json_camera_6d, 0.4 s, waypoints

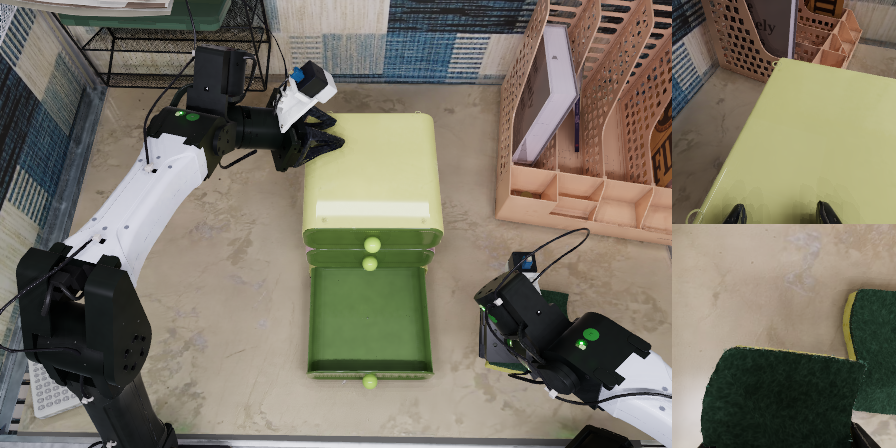R 260 157 765, 8 4 100, 100 1 -8, 63. L -7 -134 749, 87 -3 49, 28 86 -43, 35. Camera 858, -1 -43 -90
{"right": {"position": [0.260, 0.157, 0.765], "rotation": [0.018, -0.999, 0.039, 0.996, 0.015, -0.082], "gripper": 0.063}, "left": {"position": [-0.007, -0.134, 0.749], "rotation": [0.403, -0.513, -0.758, 0.277, 0.857, -0.434], "gripper": 0.035}}

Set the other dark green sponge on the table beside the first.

{"right": {"position": [0.250, 0.156, 0.813], "rotation": [0.000, -1.000, -0.016, 1.000, 0.000, -0.012], "gripper": 0.058}, "left": {"position": [-0.012, -0.119, 0.774], "rotation": [0.442, -0.578, -0.686, 0.312, 0.816, -0.486], "gripper": 0.036}}
